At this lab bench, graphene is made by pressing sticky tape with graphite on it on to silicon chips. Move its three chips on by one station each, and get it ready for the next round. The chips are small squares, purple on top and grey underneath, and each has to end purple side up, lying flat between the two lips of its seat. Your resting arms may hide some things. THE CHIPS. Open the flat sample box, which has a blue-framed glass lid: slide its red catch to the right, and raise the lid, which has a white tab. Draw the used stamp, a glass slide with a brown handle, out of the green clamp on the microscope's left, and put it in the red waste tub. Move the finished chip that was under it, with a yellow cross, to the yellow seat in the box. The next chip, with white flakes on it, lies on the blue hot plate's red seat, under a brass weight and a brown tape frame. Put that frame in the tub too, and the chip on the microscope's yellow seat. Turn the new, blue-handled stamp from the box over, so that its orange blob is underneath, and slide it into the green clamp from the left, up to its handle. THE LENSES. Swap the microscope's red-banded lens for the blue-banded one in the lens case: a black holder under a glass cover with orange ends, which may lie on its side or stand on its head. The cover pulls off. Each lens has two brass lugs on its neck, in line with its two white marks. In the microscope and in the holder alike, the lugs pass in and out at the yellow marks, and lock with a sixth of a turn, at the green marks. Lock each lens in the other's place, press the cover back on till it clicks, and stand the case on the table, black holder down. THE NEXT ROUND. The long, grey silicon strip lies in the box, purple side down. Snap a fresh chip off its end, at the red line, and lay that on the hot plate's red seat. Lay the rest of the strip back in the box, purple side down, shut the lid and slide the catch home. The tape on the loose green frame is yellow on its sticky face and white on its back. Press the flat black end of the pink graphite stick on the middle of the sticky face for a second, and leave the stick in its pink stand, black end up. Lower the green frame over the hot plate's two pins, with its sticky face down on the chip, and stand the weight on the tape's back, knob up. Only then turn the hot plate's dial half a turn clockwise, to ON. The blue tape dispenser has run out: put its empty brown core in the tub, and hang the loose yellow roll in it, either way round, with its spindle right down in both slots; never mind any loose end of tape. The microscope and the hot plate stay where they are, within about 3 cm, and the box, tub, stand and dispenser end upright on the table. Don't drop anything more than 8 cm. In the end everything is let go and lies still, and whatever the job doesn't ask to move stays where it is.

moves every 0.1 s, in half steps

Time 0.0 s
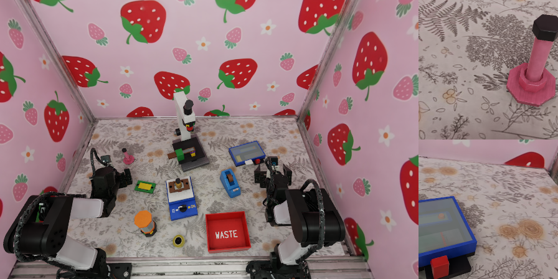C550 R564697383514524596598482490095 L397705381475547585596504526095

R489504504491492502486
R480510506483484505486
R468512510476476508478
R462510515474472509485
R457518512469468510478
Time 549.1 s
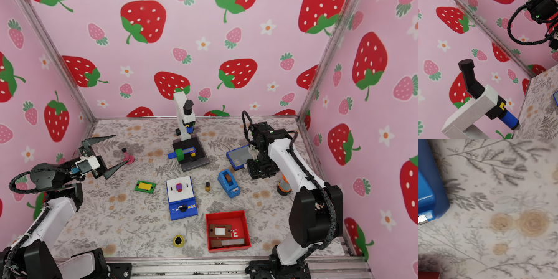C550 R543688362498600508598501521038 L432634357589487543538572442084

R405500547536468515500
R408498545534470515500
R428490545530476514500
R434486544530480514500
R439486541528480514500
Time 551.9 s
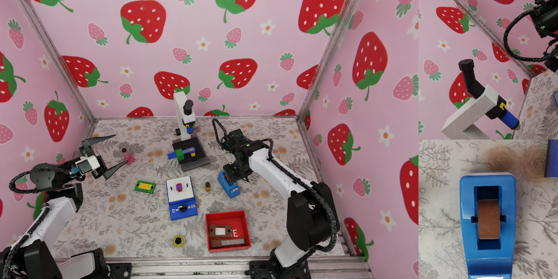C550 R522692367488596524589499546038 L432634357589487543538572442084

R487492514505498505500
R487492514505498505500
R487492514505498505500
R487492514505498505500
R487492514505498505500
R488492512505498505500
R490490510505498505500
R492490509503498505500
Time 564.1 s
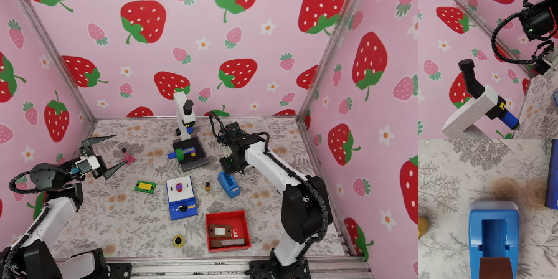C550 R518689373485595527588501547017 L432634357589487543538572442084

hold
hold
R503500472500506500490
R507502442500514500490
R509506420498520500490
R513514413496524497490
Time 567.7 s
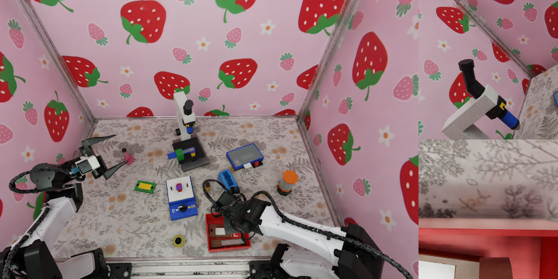C550 R521706325493595530599504512017 L432634357589487543538572442084

R516520503500504492490
R516520503500504492490
R514520501500504492490
R514520501502502492490
R514520501500502492490
R516520501500504492490
R514520501500504492490
R514520501500502492490
R514520501500502492490
R514520501500504492490
R514520501500502492490
R514520501500502492490
R514520501500504492490
R514520501500502492490
R514520501500502492490
R514520501500504492490
R514520501500502492490
R514520501500502492490
R514520501500504492490
R514520501500502492490
R514520501500502492490
R514520501500504492490
R514520501500502492490
R514520501500502492490
R514520501500504492490
R520526502500504488490
R526532503501506486490
R530536504501508484490
R528534503501506486490
R522526504502506488490
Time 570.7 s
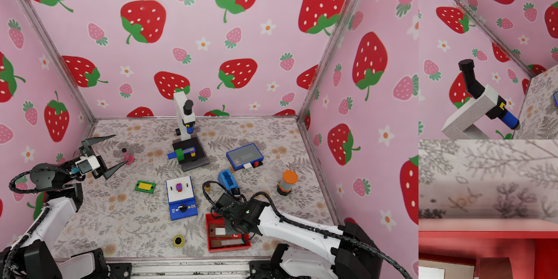C550 R523708325495595529599501511017 L432634357589487543538572442084

R520522504502506490490
R510512502501502494490
R502504500500500498490
R504504501
R504504501
R506504501
R506506501
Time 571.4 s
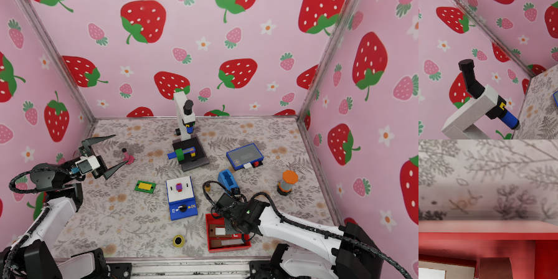C550 R523708325495595530599502511017 L432634357589487543538572442084

R506506501
R506506501
R506506501
R506506501
R506506501
R504506501
R504506501
R504506501
R504506501
R504506501
R504506501
R504506501
R504506501
R504506501
R504504501
R504504501
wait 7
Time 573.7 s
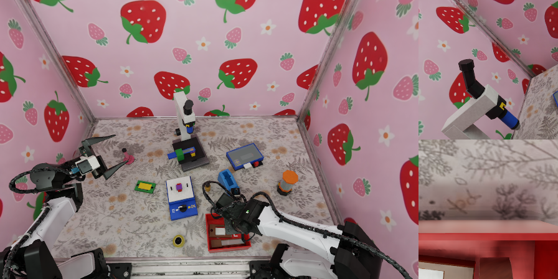C550 R523708325496595530599501511017 L432634357589487543538572442084

R502502500500500498517 L522516512489502496500
R502502498500500498517 L544532525475506491500
R502502498500500498513 L547534529473504491500
L545546531471500494493
L545556533468498498493
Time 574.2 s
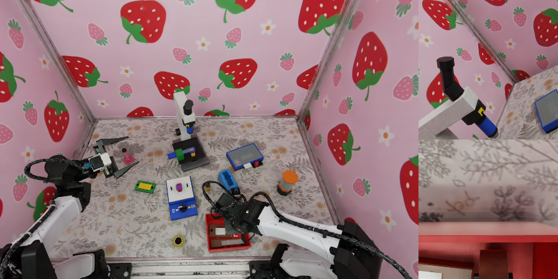C550 R523708326496595530599500511033 L440639360591490540537562431080

L549560530467498500500
R502492498 L550568524467498504500
R502482498 L550572516468498508500
R502474498 L549574509469500512500
R500462500 L549578499470502517493
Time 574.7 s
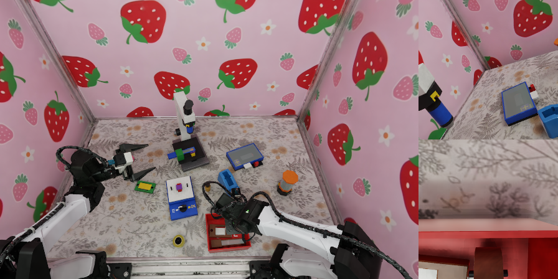C550 R524707325498596529599499511033 L451652362592501538534546418077

R498454502 L546582493472502519493
R498454502 L545576486476504520500
R500444500 L541576477477506522500
R502434498 L540580471477508524500
R502428498 L535576468479510524500
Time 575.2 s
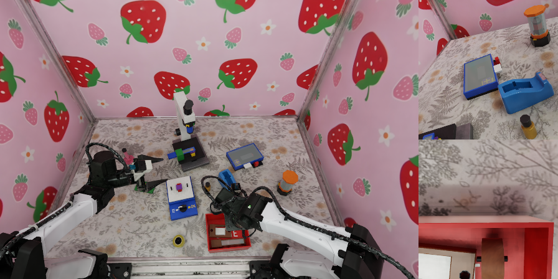C550 R523700326497595530599500511033 L460665358592518534526535410072

R505424497 L532576461481512527493
R509424494 L529576455482514529493
R510430492 L525566456485514526500
R510452492 L522564451486516528500
R512476492 L518564447486516528500
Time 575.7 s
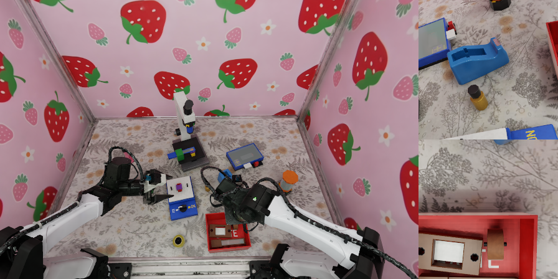C550 R522687326496595531599501511033 L466681348589540521512524404065

R512488492 L516554448489516526500
R507490495 L511552443489520526495
R503488496 L505554440488522528495
R500488498 L504546446491520525500
R500488498 L501544441491522525500
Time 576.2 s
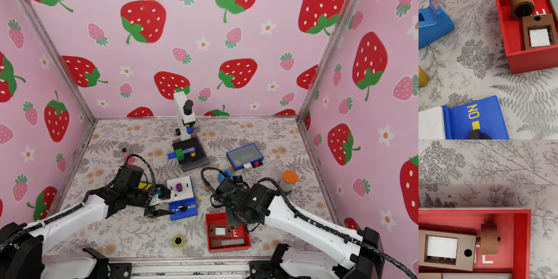C550 R523687326498595530599499511033 L467693337582557507497516401061

R500488500 L498544435491524527500
R500488500 L498536445492522523500
R500488500 L493534442492522523500
R500488498 L488530445492522521500
R500488498 L488526445494522519500
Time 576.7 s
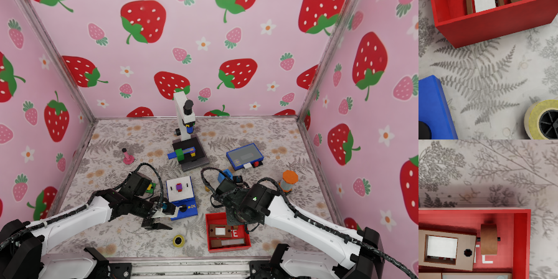C550 R523687326498595530599499511033 L466701325571570493483508402061

R498488500 L493516460495518513500
R498488500 L492512466496516511500
R498488502 L492510470496516509500
R498488500 L493508470496516509500
R498488502 L497506473497514507500
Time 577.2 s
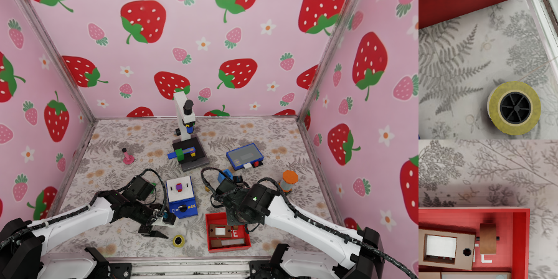C550 R524687325498596530599499511033 L463704319563576486474503403061

R498488500 L499502475497512506500
R498488502 L498500479497512504500
R498488500 L498500479497510504500
R498488500 L500500480495512503500
R498488500 L501500482496510501500
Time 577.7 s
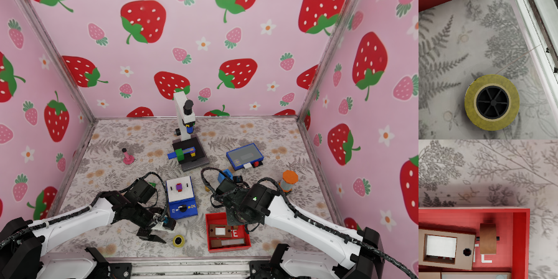C550 R524687325498596530599499511033 L462706316559579482470501404061

R498488502 L502496488498508500500
R498488502 L504494491498506498500
R498490502 L505492493498506498500
R498492500 L507492493499506496500
R500492500 L507492495499506496500
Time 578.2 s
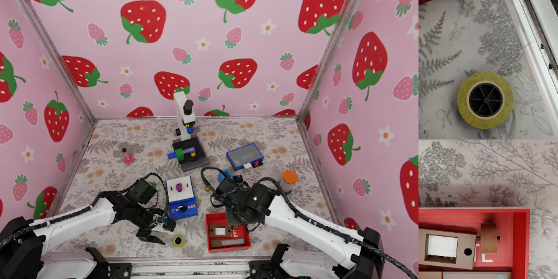C550 R523687326498595530599499511033 L461707315557580481469499405061

R500494500 L507492495499504496500
R500494500 L507492495499504496500
R498494500 L507492495499504496500
R498494500 L507492495499504496500
R498494500 L507490495499504496500
R500496500 L507492495499504496500
R500496500 L507492495499504496500
R500496500 L507492495499504496500
R500496500 L507492495499504496500
L507492495499504496500
L507492497
L505492497
L505494497
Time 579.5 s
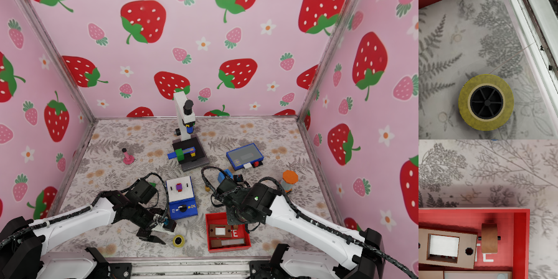C550 R523686326497595530599500511033 L462706315557580481468500405061

L503496494
L503496494
L503496494
L503496494
L503496494
L503496494
L503496496
L502498498
hold
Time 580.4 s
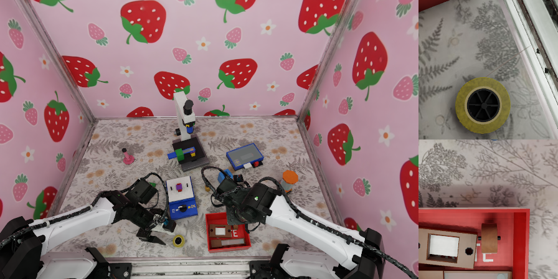C550 R523686326497595530599500511033 L462706315558579480467500406061

hold
hold
L516518499
L527534497
L527536497
L523540498
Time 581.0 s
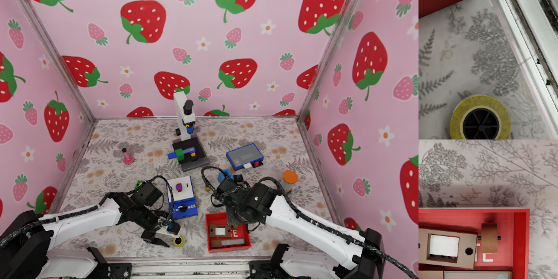C550 R523686326497595530599500511033 L466709313558578477464499407061

L520540502500494498500
L520540502502494500500
L511532504502494500500
L509526504502494500500
L507526503504492503500
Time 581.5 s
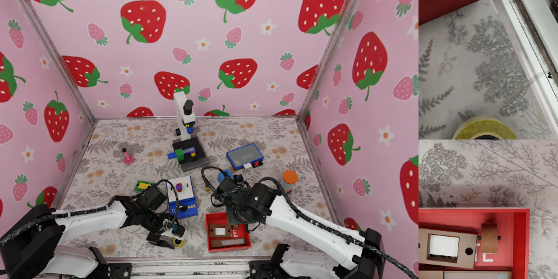C550 R523686326497595530599500511033 L470713313559577477464500407061

L506530499501494504500
L502530498501494504500
L501530504501492504500
L502530502503492505500
L502528502503494505500
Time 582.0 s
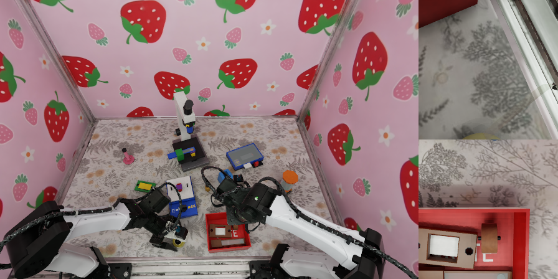C550 R523686326497595530599500511033 L472715311560577476464499407061

L497524504503494505500
L495520507503494505500
L491518506503494505500
L491518504503494507500
L489518504503494507500
L489518504503494507500
L489518504501494506500
L489518504501494506500
L489518504501494506500
L489516504501494506500
L489516504503494507500
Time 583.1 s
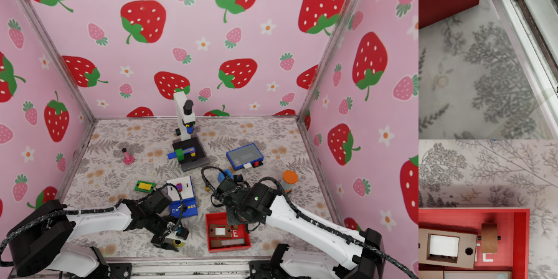C550 R523686326497595530599500511033 L473716312560577477464500407061

L491516502501494506500
L491514502501494504500
L491512502501496504500
L491512502501496504500
L493512503501496504500
L493512503501496504500
L493512503501496504500
L493512503501496504500
L493510503503496505500
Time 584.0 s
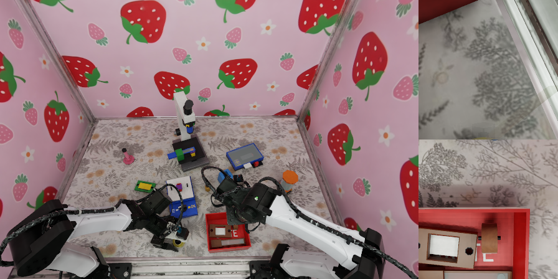C550 R523686326497595530599500511033 L472717312559577478466499406061

L493510503
L496506501
L498504502
hold
hold
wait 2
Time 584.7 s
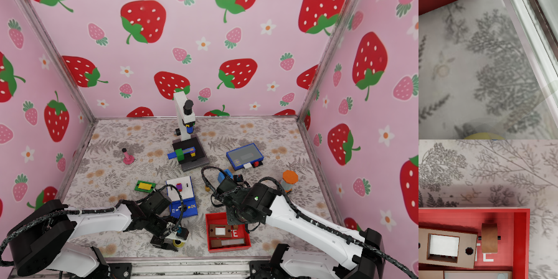C550 R523686326497595530599500511033 L471718312558578479467500406061

hold
hold
hold
hold
L500498500500500498494
L500498500500500498494
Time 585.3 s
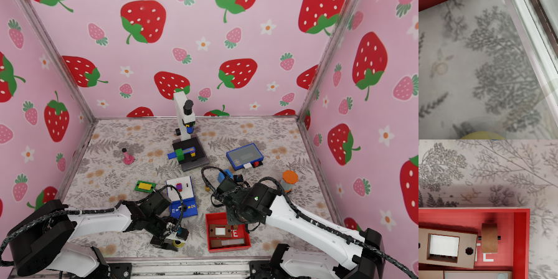C550 R523686326497595530599500511033 L471718312558579479467500406057

L500498500500500498488
L502496500500500498488
L502496500500500498488
L502496500498500500488
L502496500500500500494
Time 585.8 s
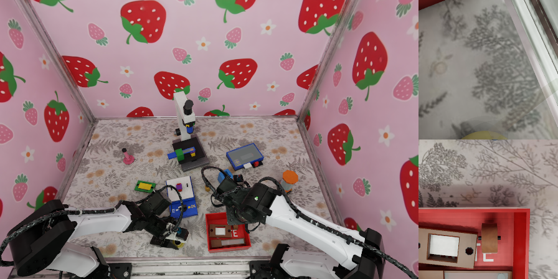C550 R523686326497595530599500511033 L471718312558579479467500406044

L502496500500500498494
L502496500500500498494
L500496500500500500504
hold
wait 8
L504496503
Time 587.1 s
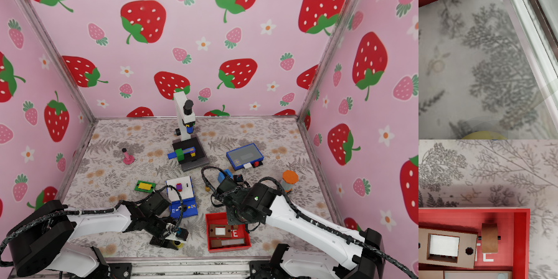C550 R523686326497595530599500511033 L471718312558579479467499406044

L504498503
L504496503
L504496503
L504496503
L504498503
L506498503
L506496503
L506496503
L503498505
L503496505
L503498505
L503498505
L503498505
R487488514504490509500 L503466505
R475474526511480518500 L503436505
R474472528511478518500 L505436505
R465464534516472523500 L501432504
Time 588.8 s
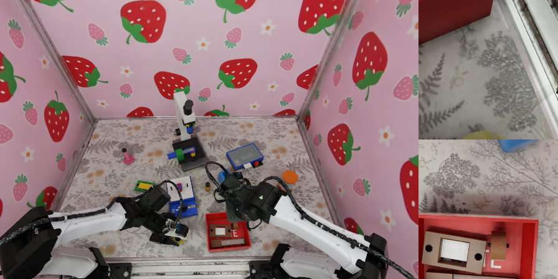C550 R522683328489594533599506516033 L472709313560578481467503406044

R456460538517464526500 L490438498495500503500
R461468531514470521500 L489452496493500505500
R457462534517466526505 L496446509503498496500
R450456537521462528505 L498448522510494492500
R444448546524456533500 L503444547523490484500
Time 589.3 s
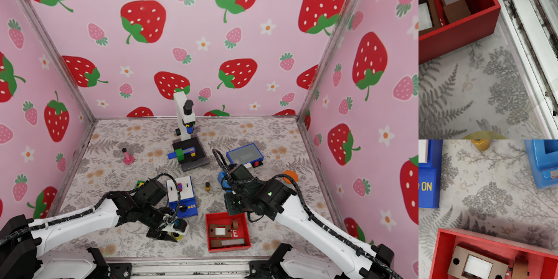C550 R516678334471588536593518532038 L472699314561577483468505405044

R438444547526452535500 L510440567535488476500
R436440549528450536500 L515442580542486473500
R432438548529448538500 L520440589546488470500
R430436548529448538500 L523440592549488469500
R430436548529448538500 L523440594549486467500
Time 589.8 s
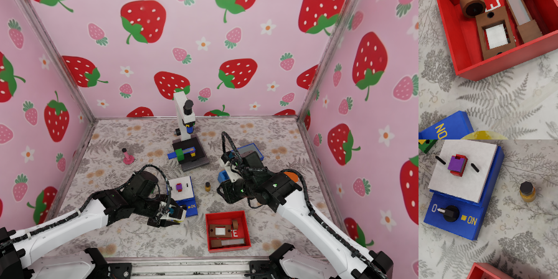C550 R508670343446576536578530555038 L474689327573568505479530407044

R430434546531448539500 L523440594551486467500
R432430544531448541500 L521440594551486467500
R435428542533446541500 L521436594553486465500
R435428542533448541500 L521434594553486465500
R450442529528460532500 L517450570542490473500
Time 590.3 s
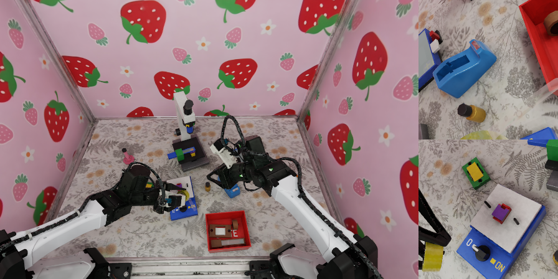C550 R499662351424559527555536575038 L477679341583549527495555417044

R465456514522472523500 L515452568539490475500
R479468502515482515500 L512458563537490479500
R487474504512488510500 L510460565537488479500
R491480506511490508500 L507468550530490483500
R493482507511492508500 L504470544525492484500
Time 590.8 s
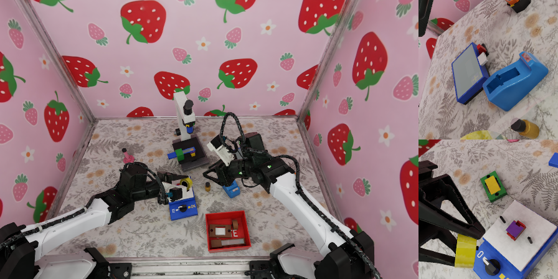C550 R496659351419553524547536581038 L480673350586535538505568427044

R493484507509494506500 L502472541523492486500
R493486507509494506500 L502478541523492488500
R493486507509494506500 L501482537521492488500
R493486507509494506500 L500482533518492489500
R493486507507494505500 L498482532518492489500
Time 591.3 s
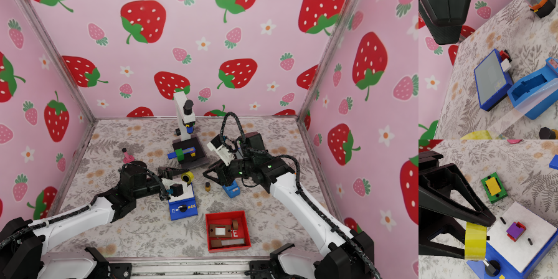C550 R496659351419553524547535581038 L481670354587526542510573433044

R493486507507496505500 L498482532518492489500
R493486507507496505500 L498486532516492491500
R495488507507496505500 L497490526514494492500
R495488507507496505500 L496494520511494494500
R493488507507496505500 L495496517509494496500
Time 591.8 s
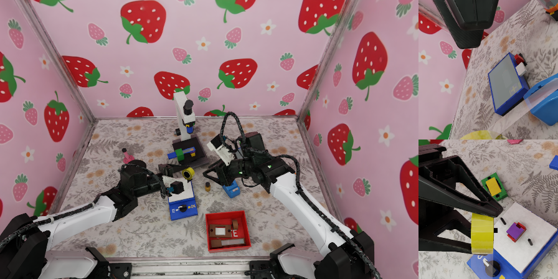C550 R496659352418553524547535581038 L482668357587521545514576437044

R493488507507496505500 L493498515507494497500
R495488507507496505500 L493502513507496497500
R495488507507496505500 L493502513504496499500
R495488507507496505500 L493502513504496499500
R493488507507496505500 L493502513504496499500
R495488507507496505500 L493502513504496499500
R495490507507496505500 L495502513504496499500
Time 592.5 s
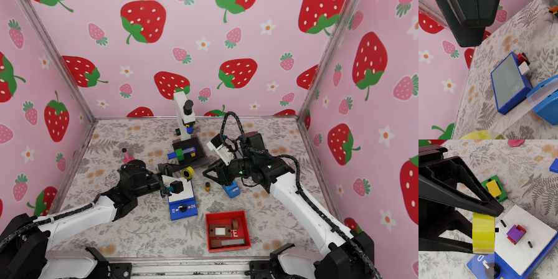C550 R496658352418552524546535582038 L481668357587520546515577437044

R495492505506496503500 L496502509504496499500
R495494505506496503500 L499502506
R497494506504496503500 L499500504
R497494504504496503500 L499500504
R495494503504496503500
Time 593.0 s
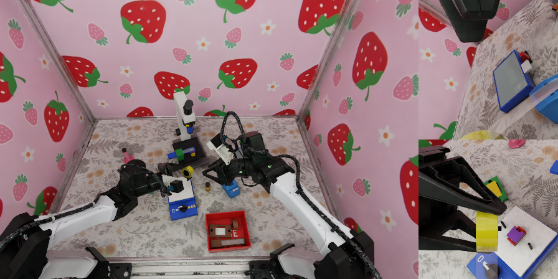C550 R496658352418552524546535582038 L481668358586520546516577438044

R495494503504496503500
R495494503504496503500
R495494503504496503500
R495494503504496503500
R495494503504496503500
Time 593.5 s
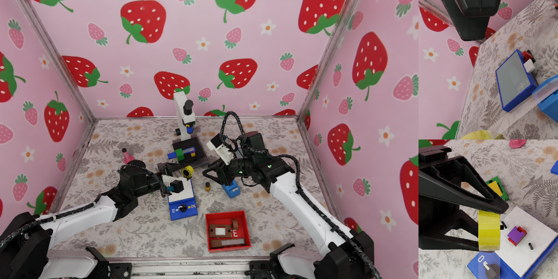C550 R496658352417551523545535582038 L481668358586519547516578439044

R497494506
R499496504
R499496504
hold
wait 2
R481508503
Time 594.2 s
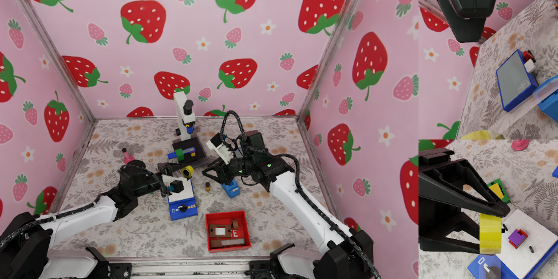C550 R495657352417550523544534583038 L481668358586519547516578439044

R464516505
R452526507
R452534507496506499500
R468534508496508497500
R478534510496510497500
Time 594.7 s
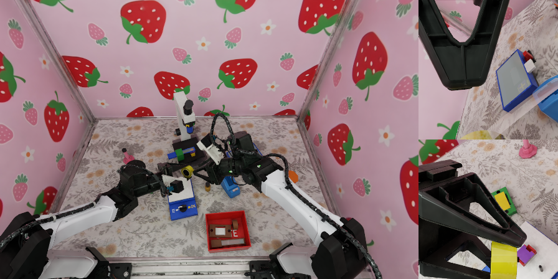C550 R488659353415549522541534585038 L481668358586519547516578439044

R480532510496510497500
R484530507494508497500
R485532505495506495500
R489532504495506495500
R485532503495506495500
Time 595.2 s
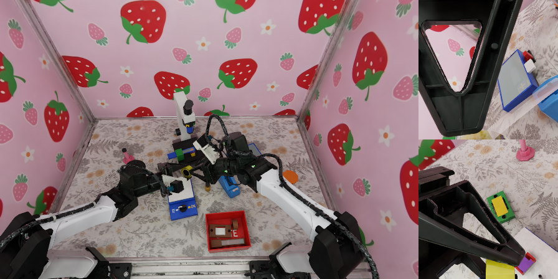C550 R484661355416548523543534584038 L481668358586519547516578439044

R490528500497506495500
R489528502497506495500
R489530502496506497500
R489532502495504495500
R494530499495504495500
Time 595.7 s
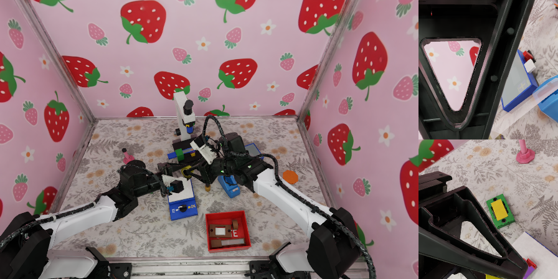C550 R482662356416548524543533584038 L481668358586519547516578439044

R496526497495504495500
R499520496494504497500
R499520496494504497500
R499520496495504495500
R499520496495504495500
R501522496495504495500
R501522496495504495500
R501520496495504495500
R501522496495504495500
R501520496497504495500
R501520496495504495500
R501520496495504495500
R501520496497504495500
R501520496497504495500
R501522496495504495500
R501522496495504495500
R501520496497504495500
R501520496495504495500
R501520496495504495500
R501520496495504495500
R501520496495504495500
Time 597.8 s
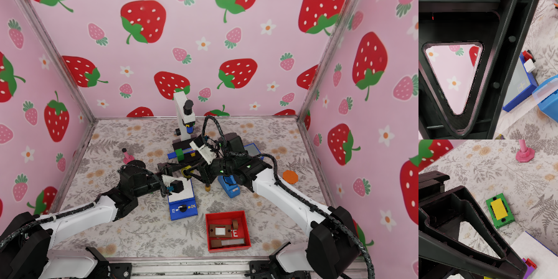C550 R482663356416548524543533584038 L481668358586519547516578439044

R501520496495504495500
R501520496496504497500
R501520494
R501514496
hold
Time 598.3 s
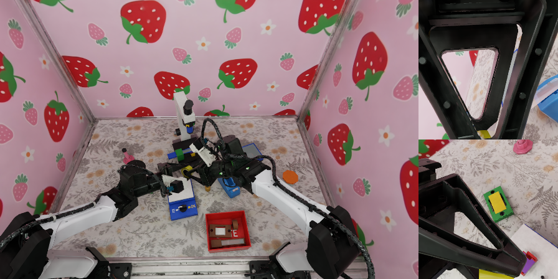C550 R482666356417551524545535582038 L481668358586519547516578439044

hold
hold
R500498500500500500493
R500500500500500500493
R500500500500500500486
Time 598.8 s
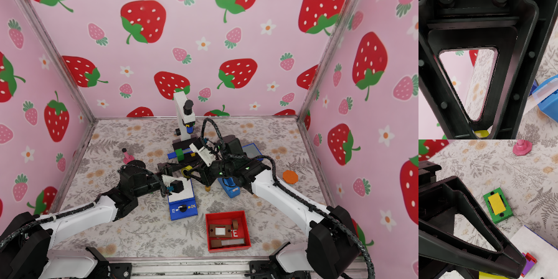C550 R482665356417550525545534582029 L481668358586519547516578439044

R500500498500500500486
R500500500500500500486
R500500500500500500488
R500500498500500500489
R500500498500500500490
